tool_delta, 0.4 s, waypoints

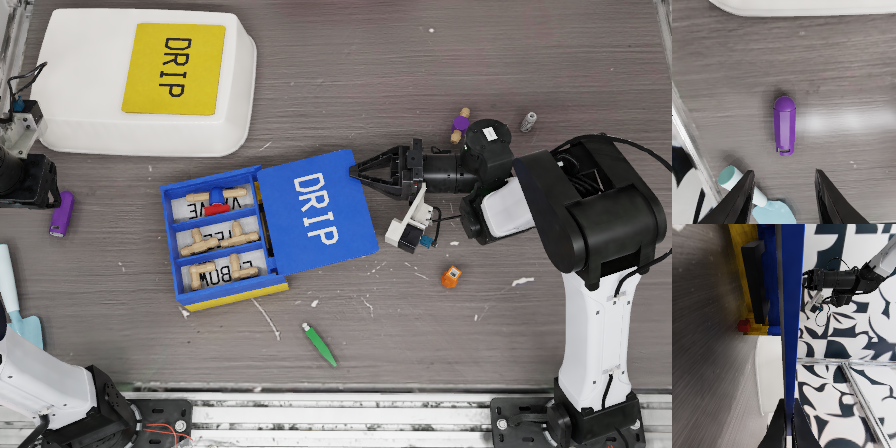R 21 771 347, -100 4 3, -4 -100 -2, 5. L -436 766 307, 0 100 0, 100 0 -6, 48. Camera 851, -2 94 33, 100 2 0

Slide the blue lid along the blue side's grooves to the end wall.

R502498511500499499495 L499500500500500500501
